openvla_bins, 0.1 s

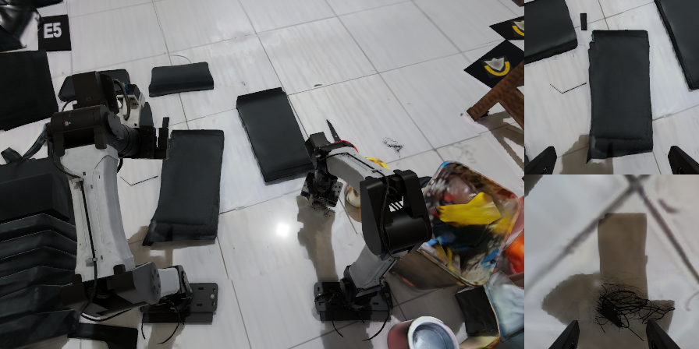R 170 78 925, 2 51 86, 92 33 -21, 58. L -263 -64 691, 2 1 100, 100 1 -2, 95. Camera 876, 0 -50 -87

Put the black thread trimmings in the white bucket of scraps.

128 129 130 128 128 128 157 128 128 128 128 128 128 255
